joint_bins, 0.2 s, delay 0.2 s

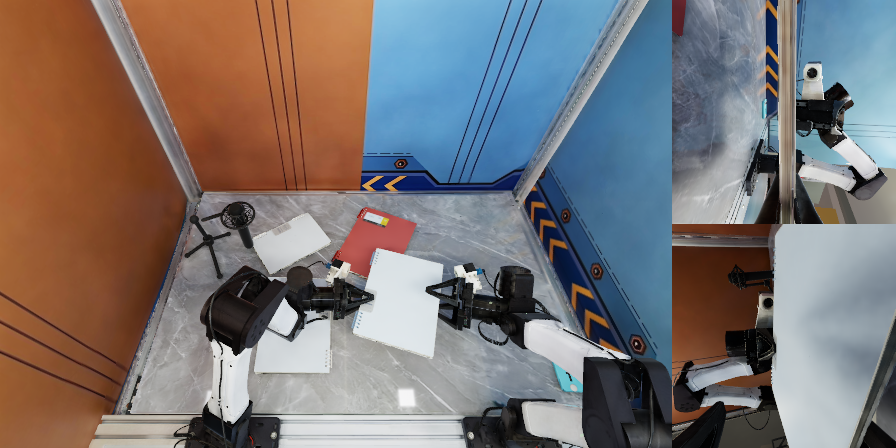R joints -1 75 26 8 -67 52, 263 -153 141, 31 91 -26, -10 -24 -96, 85. L joints -27 116 35 76 61 -89, 282 -2 113, 4 -100 -5, 6 -5 100, 9. Camera -111 77 890, 63 0 -77, 0 -100 0

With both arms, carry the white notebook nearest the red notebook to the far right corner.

129 126 131 124 128 129 231 128 127 128 126 127 130 7
